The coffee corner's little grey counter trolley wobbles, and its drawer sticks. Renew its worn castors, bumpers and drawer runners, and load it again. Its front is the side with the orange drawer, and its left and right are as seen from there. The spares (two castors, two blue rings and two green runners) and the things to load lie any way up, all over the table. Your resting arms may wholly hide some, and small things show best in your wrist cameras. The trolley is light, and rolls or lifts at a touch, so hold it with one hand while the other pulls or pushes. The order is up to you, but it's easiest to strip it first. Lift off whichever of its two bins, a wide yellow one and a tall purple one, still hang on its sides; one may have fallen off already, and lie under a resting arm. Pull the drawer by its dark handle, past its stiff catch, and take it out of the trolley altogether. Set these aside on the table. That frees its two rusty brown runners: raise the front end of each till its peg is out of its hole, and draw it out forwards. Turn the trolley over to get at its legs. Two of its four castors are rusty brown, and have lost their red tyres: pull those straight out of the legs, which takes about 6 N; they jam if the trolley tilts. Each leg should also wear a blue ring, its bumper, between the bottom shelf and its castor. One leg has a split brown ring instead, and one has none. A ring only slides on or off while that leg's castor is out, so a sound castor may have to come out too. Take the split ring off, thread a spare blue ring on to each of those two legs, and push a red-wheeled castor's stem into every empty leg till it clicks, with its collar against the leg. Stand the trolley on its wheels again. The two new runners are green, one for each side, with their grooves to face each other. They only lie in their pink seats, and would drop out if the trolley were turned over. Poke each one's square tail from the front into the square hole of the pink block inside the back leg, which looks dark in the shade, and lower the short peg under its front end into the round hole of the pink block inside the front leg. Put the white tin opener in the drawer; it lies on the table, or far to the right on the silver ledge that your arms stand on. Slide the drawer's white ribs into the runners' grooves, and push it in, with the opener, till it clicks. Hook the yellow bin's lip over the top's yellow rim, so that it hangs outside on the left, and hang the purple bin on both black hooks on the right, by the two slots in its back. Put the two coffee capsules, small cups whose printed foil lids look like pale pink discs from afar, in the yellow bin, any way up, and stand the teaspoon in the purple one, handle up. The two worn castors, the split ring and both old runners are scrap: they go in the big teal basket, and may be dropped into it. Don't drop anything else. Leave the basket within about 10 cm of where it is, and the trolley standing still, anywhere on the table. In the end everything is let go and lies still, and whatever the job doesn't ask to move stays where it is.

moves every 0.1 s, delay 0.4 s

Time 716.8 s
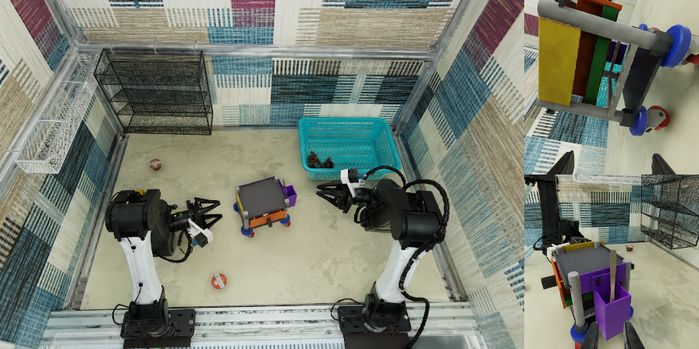C555 R544704381401498516516502599020 L466724374591505540508595470057

L468496501479480491500
L468497500479480490500
L468497501479479490500
L468498500479479489500
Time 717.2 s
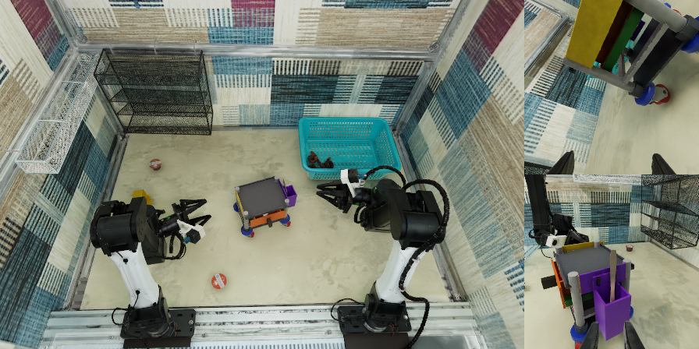C555 R544704381401498516516502599020 L456722373582509556521587455057

L468499499479479488500
L468501498479479487500
L468503498479479487500
L468503497480479487500
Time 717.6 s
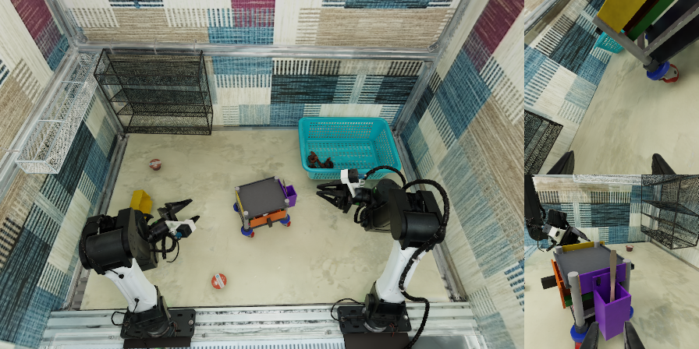C555 R544704381401498516516502599020 L446721373570514570538576447057

L468504496481479486500
L468505495481478486500
L468506495481478485500
L468505495482478485500
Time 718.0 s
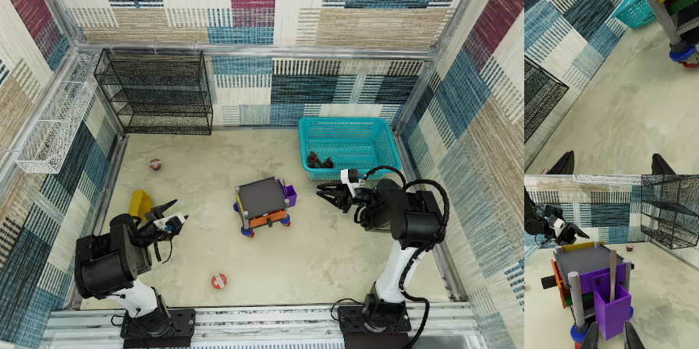C555 R544704381401498516516502599020 L435720372556520580556562445057

L467505495483478485500
L467503496484478485500
L466501498486477486500
L465497500488477487500
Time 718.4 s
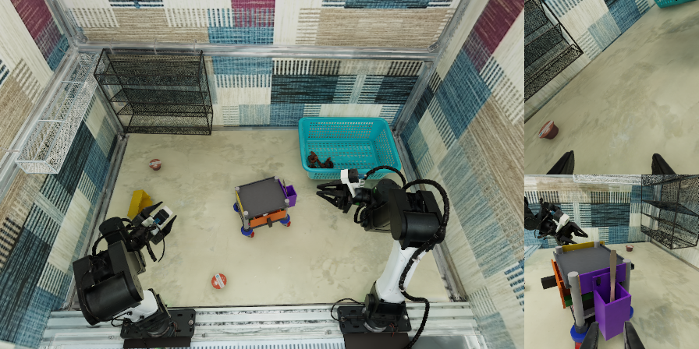C555 R544704381401498516516502599020 L425721370541528587574545450057

L463497500489477487500
L463496500489476487500
L464495500491477488500
L469493500493480490500
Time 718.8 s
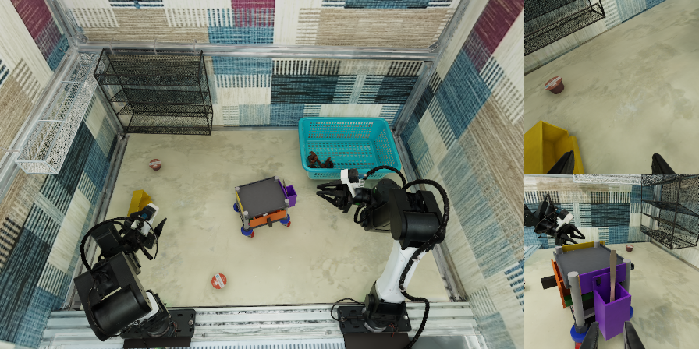C555 R544704381401498516516502599020 L416724368527538589589525463057

L472493501494482492500
L480491502497488495500
L482489503499490497500
L483489503499491498500
